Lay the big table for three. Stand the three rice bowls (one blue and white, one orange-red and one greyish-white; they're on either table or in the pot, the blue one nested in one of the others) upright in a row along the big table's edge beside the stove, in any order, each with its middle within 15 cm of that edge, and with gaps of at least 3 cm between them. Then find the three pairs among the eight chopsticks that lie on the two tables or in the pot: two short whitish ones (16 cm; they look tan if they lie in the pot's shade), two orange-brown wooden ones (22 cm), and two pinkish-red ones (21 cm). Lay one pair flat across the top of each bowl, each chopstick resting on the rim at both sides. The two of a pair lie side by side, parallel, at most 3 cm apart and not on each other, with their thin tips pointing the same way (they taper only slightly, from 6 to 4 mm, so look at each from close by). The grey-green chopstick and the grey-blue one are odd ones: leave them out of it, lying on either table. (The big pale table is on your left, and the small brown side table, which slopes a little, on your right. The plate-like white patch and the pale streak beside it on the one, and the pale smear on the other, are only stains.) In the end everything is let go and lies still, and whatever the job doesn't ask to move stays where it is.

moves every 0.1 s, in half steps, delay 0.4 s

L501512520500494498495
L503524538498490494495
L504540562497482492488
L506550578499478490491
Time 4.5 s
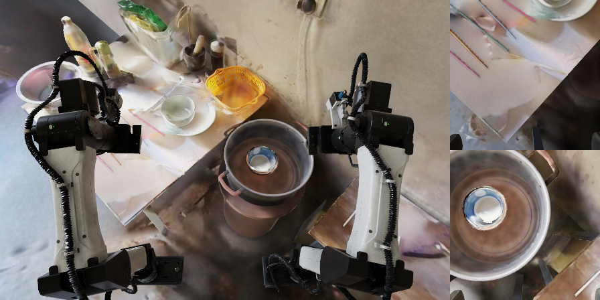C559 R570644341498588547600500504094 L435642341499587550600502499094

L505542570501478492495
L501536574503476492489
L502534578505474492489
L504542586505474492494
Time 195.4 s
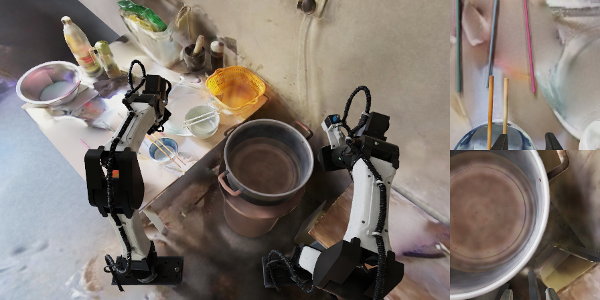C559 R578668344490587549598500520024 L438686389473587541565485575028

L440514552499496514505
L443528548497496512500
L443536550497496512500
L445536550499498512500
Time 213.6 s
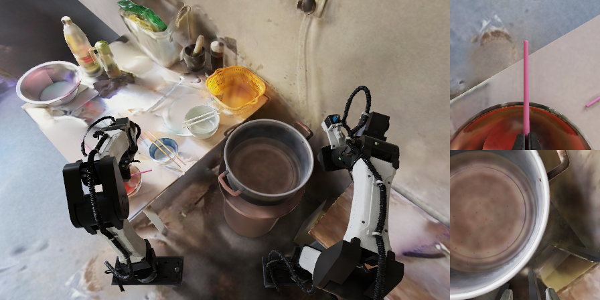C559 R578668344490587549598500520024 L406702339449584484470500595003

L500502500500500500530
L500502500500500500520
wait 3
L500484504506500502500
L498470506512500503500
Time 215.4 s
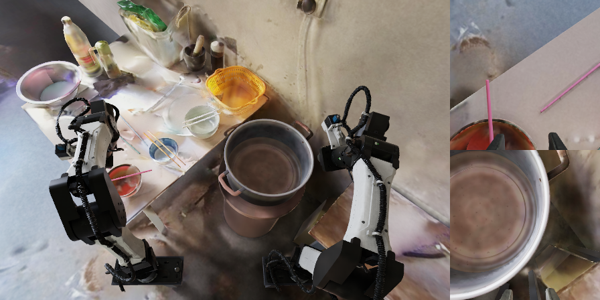C559 R578668344490587549598500520024 L397687346449586497481492598032

L470530584503550484500
L464534591505554484500
L468528585507544485500
L462534587507546485500
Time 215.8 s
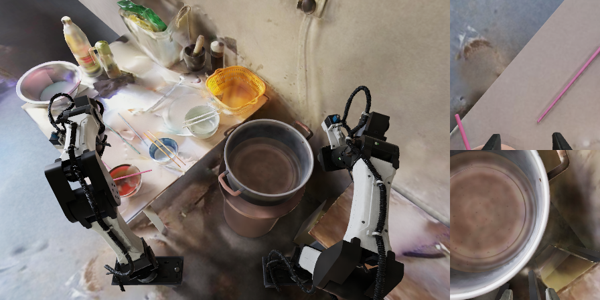C559 R578668344490587549598500520024 L389692353459591497504505600038

L461536593507552485500
L468530583509544489500
L469534576509544489500
L473534574509544489500
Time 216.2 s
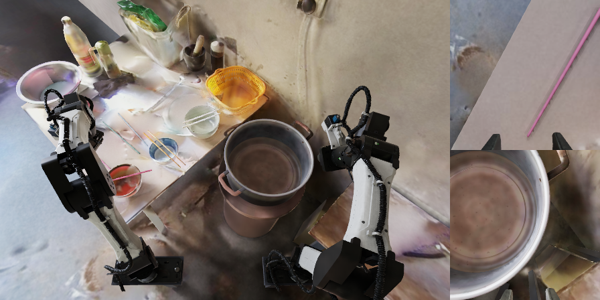C559 R578668344490587549598500520024 L384695360465594502523507597038

L468530583511542489500
L477528568509534491500
L484528557507530491500
L490526551507528491500
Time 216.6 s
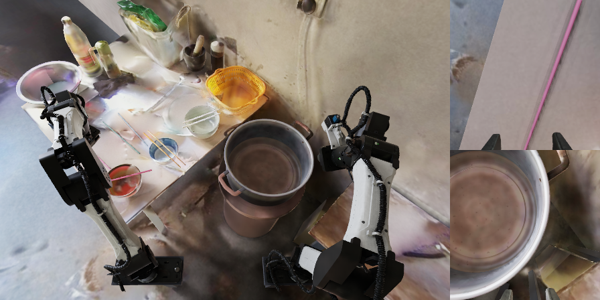C559 R578668344490587549598500520024 L379698367470595507540506591038

L488526553507526491500
L491528545507524489500
L493530541505522490500
L495530538505522490500
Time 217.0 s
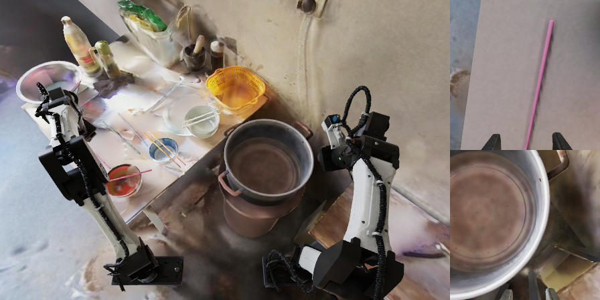C559 R578668344490587549598500520024 L374700374473595512552504586038

L495528540505522492500
L495528538505520492500
L498528534505518492500
L502526530505514492500
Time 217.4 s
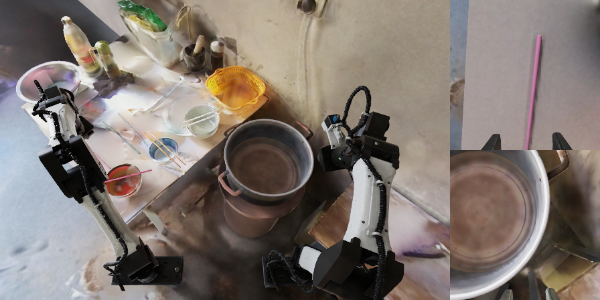C559 R578668344490587549598500520024 L371701377475596515558503582038

L504524526505512492500
L504522528507510491500
L502522528508508493500
L502522528508508493500
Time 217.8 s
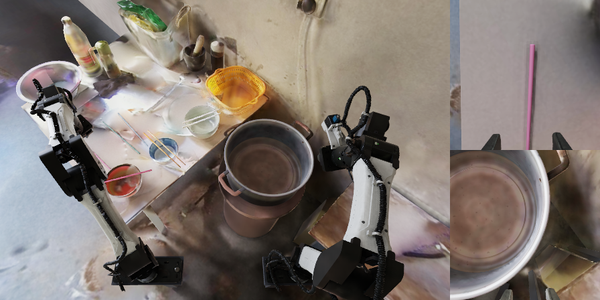C559 R578668344490587549598500520024 L370702379476596516562502578038

L502522528508508493500
L504524526506508494500
L504524526506508494500
L504524526506508494500
